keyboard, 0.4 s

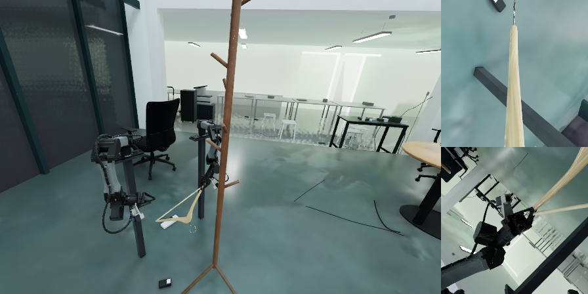R -365 718 882, 79 36 49, -57 72 40, 61. L -96 833 1181, -42 75 -52, -26 -64 -72, 12. Camera 1417, 2 38 92, 100 -5 0

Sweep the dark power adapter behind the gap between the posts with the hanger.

R> r1 s1 x1 L> d40 r23 w21 q11 j10 x12
